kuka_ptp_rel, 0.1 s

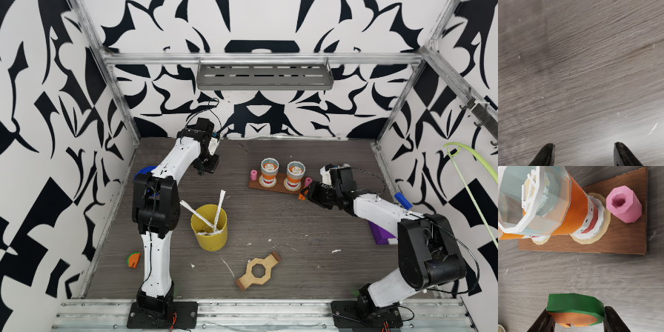R joints 12 89 49 -10 -19 36, 373 -168 90, 54 44 -72, -11 -81 -58, 37. L joints -14 121 109 -57 -3 10, 476 206 115, 32 -1 -95, -34 -93 -10, 45. Camera -151 59 883, 64 -1 -77, -1 -100 1

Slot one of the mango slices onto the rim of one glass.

R: PTP_REL {A1 -0.04, A2 0.36, A3 -0.60, A4 4.77, A5 0.33, A6 -3.61}
R: GRIP(35.8)
L: PTP_REL {A1 2.39, A2 -1.12, A3 -2.50, A4 -0.77, A5 -0.35, A6 1.23}
L: GRIP(48.4)
